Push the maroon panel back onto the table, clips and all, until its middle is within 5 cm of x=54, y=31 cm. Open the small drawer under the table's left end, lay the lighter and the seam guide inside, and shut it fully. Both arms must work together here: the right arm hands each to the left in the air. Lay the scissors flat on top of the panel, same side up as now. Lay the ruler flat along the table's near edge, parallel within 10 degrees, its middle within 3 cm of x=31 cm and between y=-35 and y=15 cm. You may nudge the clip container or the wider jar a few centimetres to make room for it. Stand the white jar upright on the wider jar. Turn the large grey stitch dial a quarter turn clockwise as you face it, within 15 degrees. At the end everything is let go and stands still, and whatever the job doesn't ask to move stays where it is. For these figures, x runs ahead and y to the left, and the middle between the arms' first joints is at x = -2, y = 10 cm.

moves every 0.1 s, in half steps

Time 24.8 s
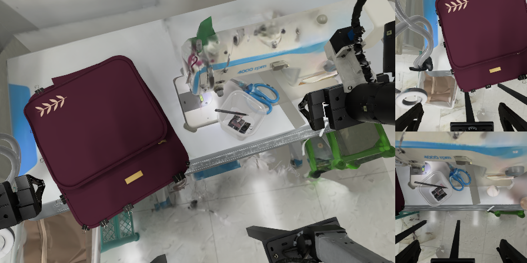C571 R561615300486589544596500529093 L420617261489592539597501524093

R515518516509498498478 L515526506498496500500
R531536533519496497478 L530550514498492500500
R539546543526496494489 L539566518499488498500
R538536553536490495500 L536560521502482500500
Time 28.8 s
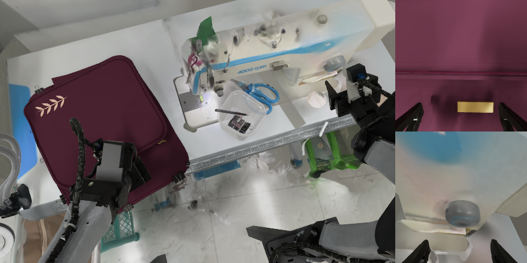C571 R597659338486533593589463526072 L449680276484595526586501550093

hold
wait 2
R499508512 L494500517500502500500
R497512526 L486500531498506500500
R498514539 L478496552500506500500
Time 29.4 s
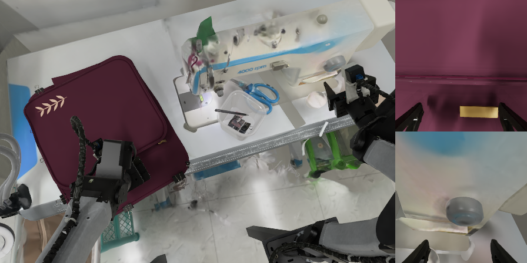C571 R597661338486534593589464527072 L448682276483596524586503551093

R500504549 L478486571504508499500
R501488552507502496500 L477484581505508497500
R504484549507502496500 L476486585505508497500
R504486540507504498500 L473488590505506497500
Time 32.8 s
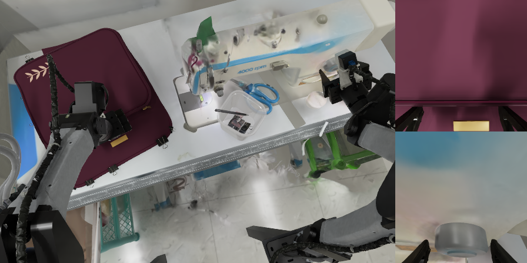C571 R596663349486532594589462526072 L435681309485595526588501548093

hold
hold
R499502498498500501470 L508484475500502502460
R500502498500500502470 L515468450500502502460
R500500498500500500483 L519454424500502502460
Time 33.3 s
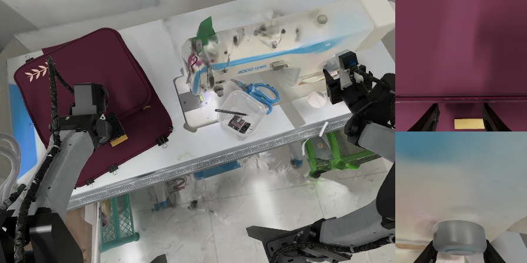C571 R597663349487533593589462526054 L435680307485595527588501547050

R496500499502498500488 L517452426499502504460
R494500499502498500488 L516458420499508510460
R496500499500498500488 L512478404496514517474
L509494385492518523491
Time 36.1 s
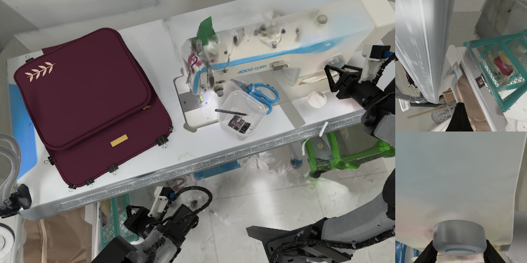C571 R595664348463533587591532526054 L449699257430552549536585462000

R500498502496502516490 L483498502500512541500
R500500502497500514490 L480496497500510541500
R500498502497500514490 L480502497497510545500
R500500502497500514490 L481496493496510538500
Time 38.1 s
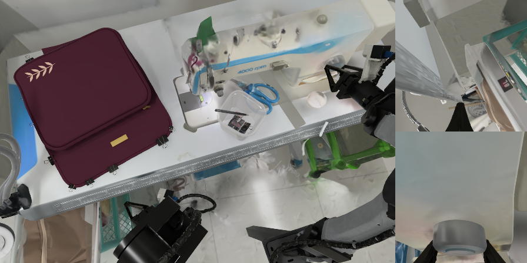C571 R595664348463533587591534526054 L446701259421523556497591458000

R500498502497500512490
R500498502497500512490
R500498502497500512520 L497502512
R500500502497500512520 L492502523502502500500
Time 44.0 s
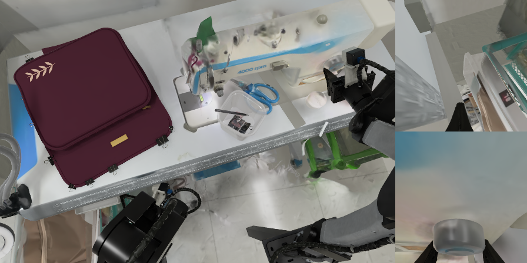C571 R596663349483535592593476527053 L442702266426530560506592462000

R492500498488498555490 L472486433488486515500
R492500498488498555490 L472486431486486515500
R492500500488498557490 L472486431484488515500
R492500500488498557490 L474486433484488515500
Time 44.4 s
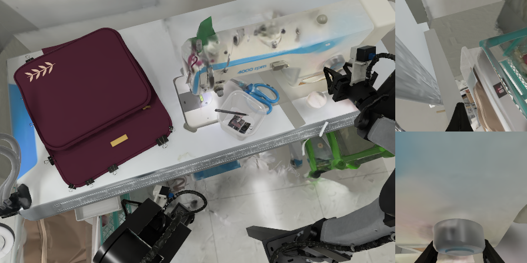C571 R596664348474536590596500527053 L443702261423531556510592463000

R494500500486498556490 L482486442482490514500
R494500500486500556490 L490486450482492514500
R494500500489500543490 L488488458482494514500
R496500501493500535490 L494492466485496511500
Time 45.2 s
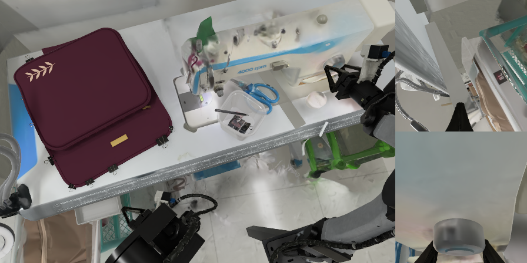C571 R595664348465534587592527526053 L445699256419529551506591459000

R498500501494500525490 L514504487488496497500
R498500501494500523490 L516506487489496495500
R498500501495500519490 L515508489491496496500
R498500501496500517490 L511508490491496496500
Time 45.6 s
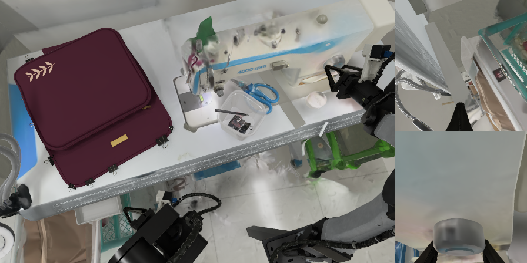C571 R595664348463533587591532526053 L446699256419529550506590457000

R498500501497500514490 L507508489493496496500
R498500501497500514490 L505508489493498496500
R498500501497500512490 L506508491493498496500
R498500501498500508490 L506510491493498494500
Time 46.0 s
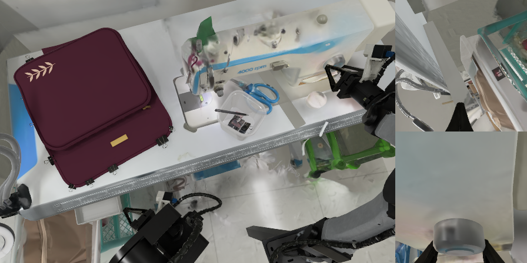C571 R595664348462533586589537525053 L446699255418530549507589456000

L506508493495498495500
L503506497
hold
hold
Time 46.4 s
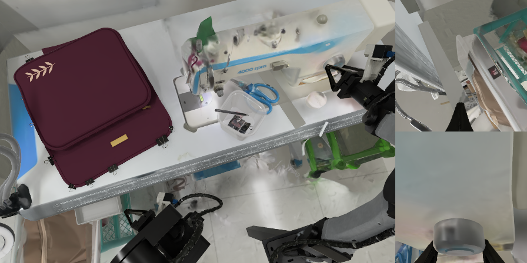C571 R595664348461532586589539525053 L446700254418533548508588454000

hold
hold
hold
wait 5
R500500500502500499521 L503482495495500486500
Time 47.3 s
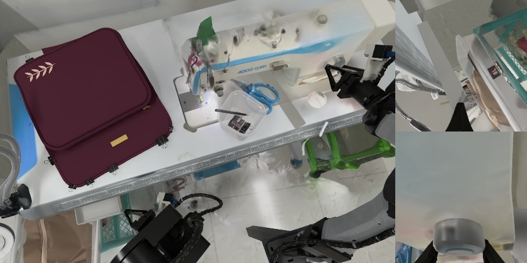C571 R595664348462533586589539525055 L447700254418533547509588453000

R500500500502500499521 L503468486488498472500
R500498500502500499515 L504458483484496459500
R498492500505498495500 L503460480476496455500
R507482481505498495500 L497478481468496457500
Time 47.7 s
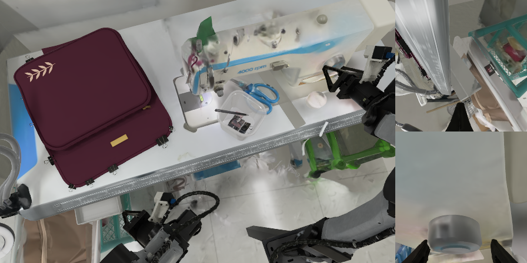C571 R595665348462534586588541522072 L448691253427551545528583452000

R516474461505498495500 L489488477460500461500
R526468445504496493500 L481498477457510464500
R534456440505494487500 L480504481457518464500
R533456444504488483500 L482506491463528466500
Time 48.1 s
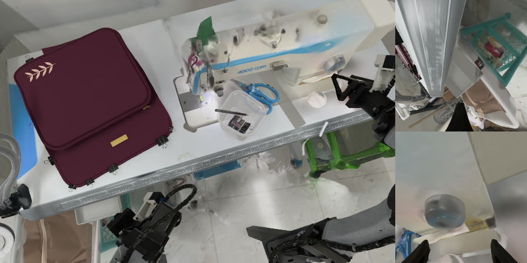C571 R601665340466537586590541518072 L443688250438571535543568440000

R526470447499484479500 L490504508473536468500
R522484452495484478500 L490508516475542469500
R527484457494482476500 L491508527477544469500
R531480458493482471500 L488508532477546467500
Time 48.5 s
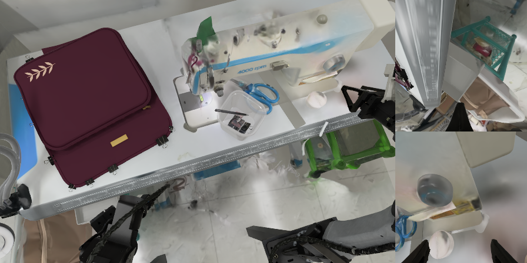C571 R608667332466546582592535518072 L437688250453583530545551427000

R536478457493482469500 L489506536476548463500
R541484453489482468500 L491498545479550460500
R544492447486484467500 L493490554484550459500
R551498447484484465500 L492494548482552458500
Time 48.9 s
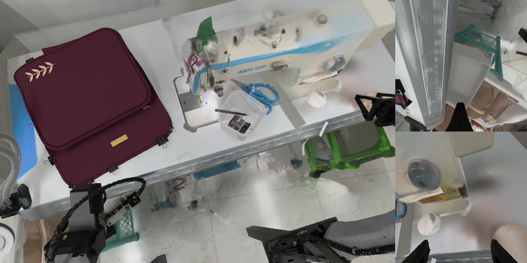C571 R616666325469555578595524520072 L430688253472593523542534416000

R553506445482486465500 L493500537480552458500
R555518446478484465500 L504500526486542466500
R557528446475484467500 L516500518496532476500
R555544452477484469500 L524512512500522484500
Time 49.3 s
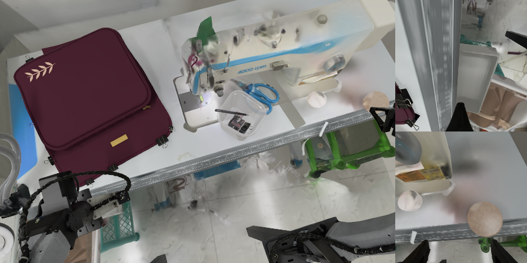C571 R626668318476566571597512521072 L427688256486597518533522408000

R552554457478484472500 L517522513501514488500
R534542471485486480500 L513522514502508490500
R527540490490488483500 L510522519504506493500
R523532506495490486500 L507520520506504493500
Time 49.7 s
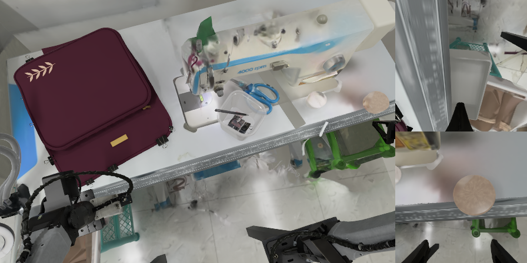C571 R633678312480576562597506524072 L429691256490598515530518406000

R526532513499492487500 L508522518506504493500
R527526515501492490500 L508520517506504493500
R521510514504492491500 L509524515508502494500
R517494515506494491500 L509528515506502493500
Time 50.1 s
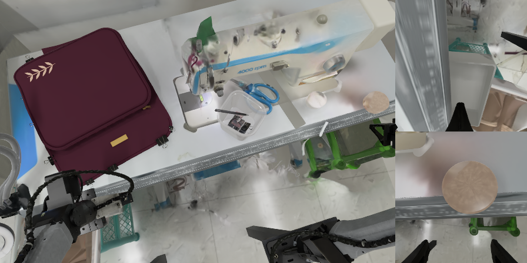C571 R635684312480578560597505526072 L429694256490598515529517406000

R512486511506494491500 L509530513506502493500
R508484510506494493500 L508520517506502493500
R506484510505496495500 L508518517508502494500
R506484510505496495500 L508518517508502494500
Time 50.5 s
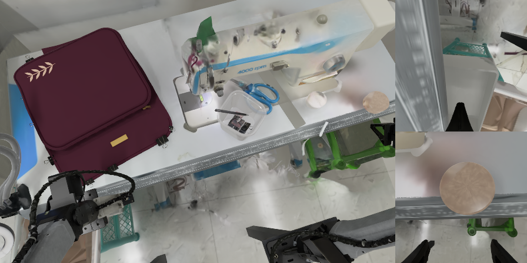C571 R635684313481578560596503526072 L429696256490598514529517406000

R504486507505496497500 L509522513508502494500
R505488505 L510524511506502493500
R501492504 L509518513508502494500
R495496503 L509512515508502494500
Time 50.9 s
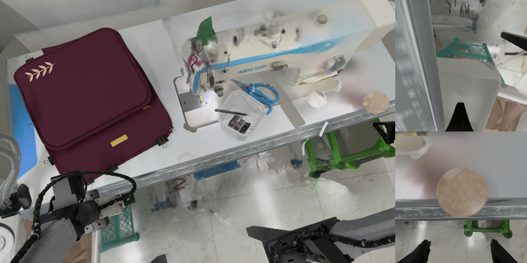C571 R637683314482577561596500528072 L429699256490598515529517406000

R494498500 L509508515508502494500
R494498499 L509506513506502493500
R494498499 L510506511506502493500
R496498501 L510506509506502493500
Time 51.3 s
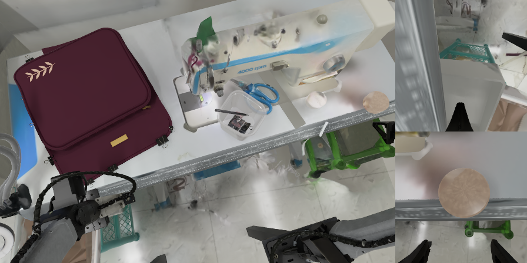C571 R636682314481577561596501528072 L429699257491598516529518406000

L508506508503502495500
L505504505
L503502503
hold
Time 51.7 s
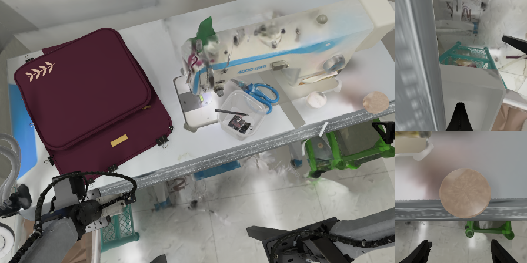C571 R636682314481577561596501528072 L430700258493598517529518406000

hold
hold
hold
R500500500500500500460 L505498479498500500500
R500500500500500500460 L511498457494500499500
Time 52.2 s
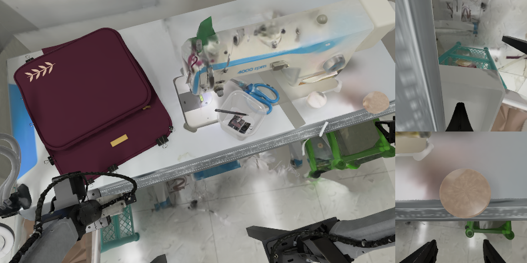C571 R636682314481577561596501528044 L430700257493598517529518406000

R500500500500500498471 L516498438490500498500
R500500500500500500492 L517494432488500497500
R499506512 L518494428486500497500
R500512525499500498500 L520496422484498496500
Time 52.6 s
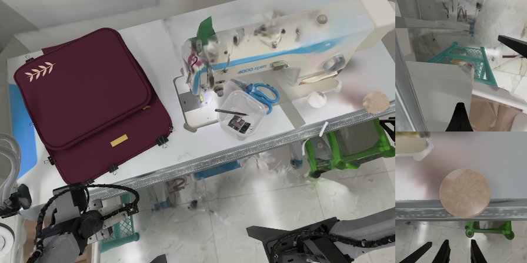C571 R636682314481577561596501528026 L432699250494598516528517406000

R497516534 L525500411479498495500
R496520540 L526504404475498494500
R497522536 L526504399473498493500
R498518532 L526504397473498493500
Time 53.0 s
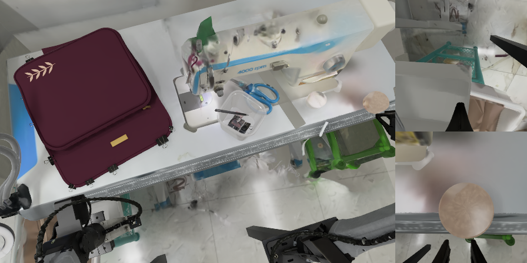C571 R635683320480576562595501530026 L435699241495599512529513405000

R500514531496506499500 L521504417477498494500
R500514531497506497500 L516504438481498495500
R502514523497504497500 L509504455483500496500
R505516514 L507504463484500496500
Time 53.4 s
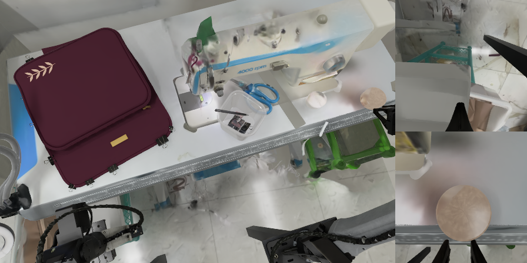C571 R634683323480576562596501529026 L436699236496600508529509405000

R510492494 L506504467486498497500
R512466478 L506504468486498497500
R484456475494492499500 L505504472488498497500
R454446478497480497500 L505502479492500498500
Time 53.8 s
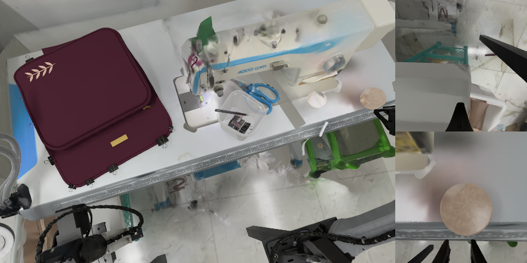C571 R633681321478577560595503530026 L437699233498600504529504404000

R442448483500476494500 L503502486
R426460492501470494500 L502500492
R407474499500466498500
R397488501498462501500
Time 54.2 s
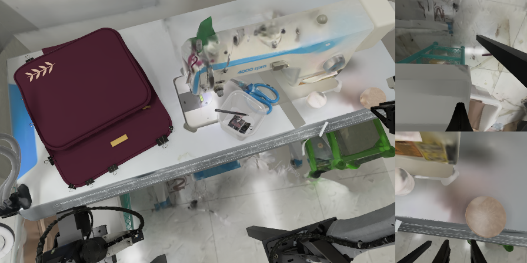C571 R624674321473577558591500542026 L438699231498600502529502404000

R392496502498462501500 L497500503
R396498503498462501500
R402498502500466500500
R430498499500474500500
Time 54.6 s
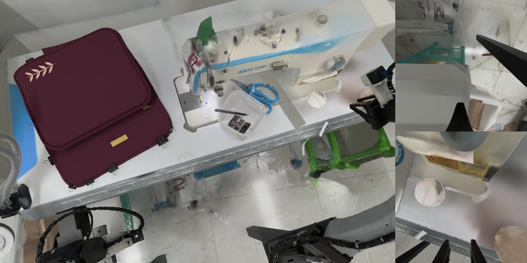C571 R610673324463577552582500558026 L438699231498600502529502404000

R441500497500478500500
R449500497500482500500
R449500499500482500500
R451500500500482500500
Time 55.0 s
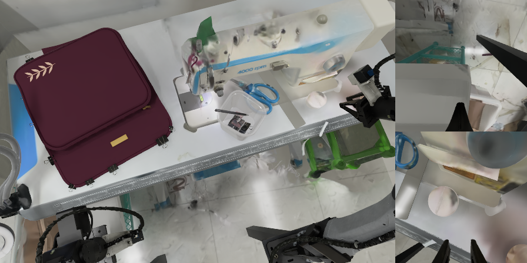C571 R603674326459577549576500565026 L438699231498600502529502404000

R457500497500484500500
R464500495500488500500
R468502496500490502500
R468502496500490502500
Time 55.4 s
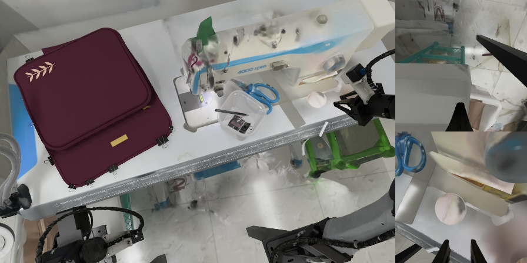C571 R600674327456577547573500568026 L438699231498600502529502404000

R466502496500490502500
R468502496498490501500
R475502494498492501500
R481502493498494501500
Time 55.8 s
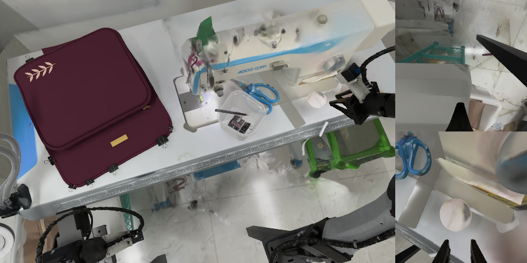C571 R597674327455577546571500570026 L437699231498600502529502404000

R485502492
R487502493
R487502493
R487502493
R489502493
R491502494
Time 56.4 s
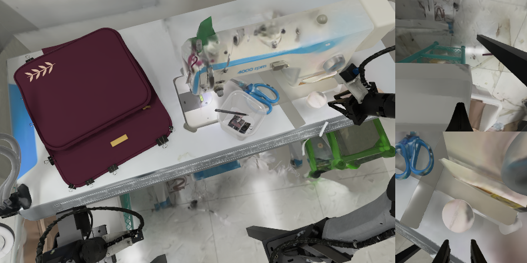C571 R596674327454577544570501571026 L437699231498600502529503404000

R495500495
R497498497
hold
hold
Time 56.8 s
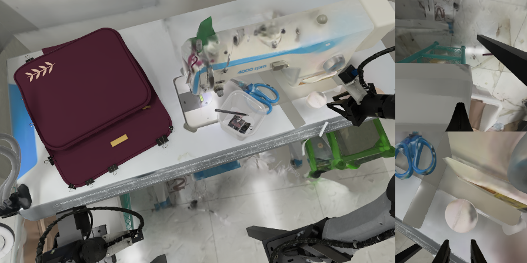C571 R595674326454577544570501572026 L437699231498600502529503404000

hold
hold
hold
hold
R502500500500500500540
